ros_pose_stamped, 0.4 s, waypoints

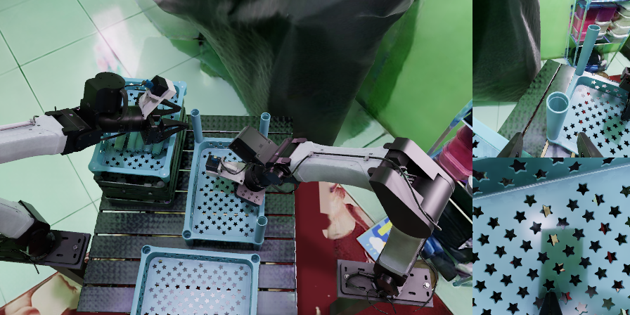R 174 -48 48, 6 41 -91, 99 -17 -2, 0. L 284 101 178, 41 -80 -43, -88 -47 2, 50. Camera -223 -80 950, 48 4 -88, 10 -99 1
right_pose: {position: {x: 0.1740, y: -0.0476, z: 0.0477}, orientation: {x: -0.748, y: -0.629, z: -0.157, w: 0.143}}
right_gripper: {position: 0.0000}
left_pose: {position: {x: 0.2845, y: 0.1012, z: 0.1779}, orientation: {x: 0.727, y: -0.431, z: 0.453, w: 0.284}}
left_gripper: {position: 0.0496}

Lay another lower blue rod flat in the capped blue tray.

right_pose: {position: {x: 0.1638, y: -0.0688, z: 0.0293}, orientation: {x: -0.754, y: -0.631, z: -0.132, w: 0.131}}
left_pose: {position: {x: 0.2970, y: 0.0695, z: 0.1723}, orientation: {x: 0.702, y: -0.433, z: 0.483, w: 0.294}}
left_gripper: {position: 0.0503}
